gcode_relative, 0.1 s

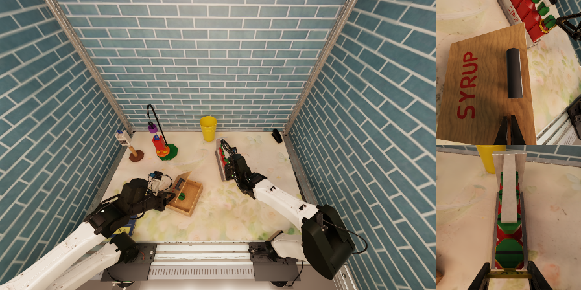R 351 -135 145, 75 17 -64, 20 -98 -2, 43. L 192 132 160, 49 -58 -65, -33 -81 48, 4. Camera -58 -60 801, 64 -1 -77, -1 -100 1

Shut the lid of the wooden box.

T1 G91 G1 X0.7 Y-0.2 Z0.1 A0.0 B0.0 C0.0 S37.7
T2 G91 G1 X-2.8 Y-7.0 Z-6.6 A2.5 B-1.1 C-0.3 S3.8
